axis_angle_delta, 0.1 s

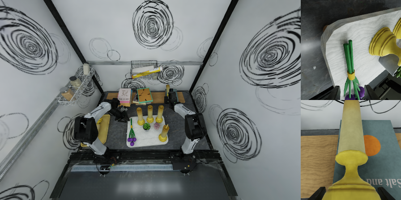R 501 -241 158, 81 -4 -59, -4 -100 0, 70. L 266 161 135, -18 -58 -79, 8 -81 58, 34. Camera -110 -40 885, 63 -1 -78, -1 -100 0

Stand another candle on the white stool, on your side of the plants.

right position: -1.1 0.0 4.0; rotation: 0.15 -0.99 -0.02 1.1; gripper: 5.3
left position: 0.1 0.1 0.4; rotation: -0.09 -0.97 0.22 1.0; gripper: 3.4
